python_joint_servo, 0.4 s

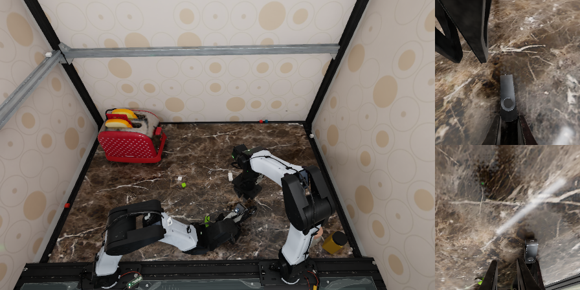R joints 23 101 68 -61 -8 68, 260 -168 56, -11 10 -99, -70 -71 1, 23. L joints -76 119 53 30 -25 -17, 184 -148 16, 59 -60 -54, -72 -69 -1, 18. Camera -147 -57 867, 65 -1 -76, -2 -100 0
right.servo_j([0.407, 1.762, 1.187, -1.059, -0.131, 1.183])
right.gripper.move(0.023)
left.servo_j([-1.329, 2.076, 0.918, 0.516, -0.444, -0.297])
left.gripper.move(0.018)

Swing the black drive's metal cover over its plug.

right.servo_j([0.406, 1.766, 1.193, -1.062, -0.119, 1.184])
left.servo_j([-1.329, 2.076, 0.914, 0.516, -0.437, -0.297])
left.gripper.move(0.015)
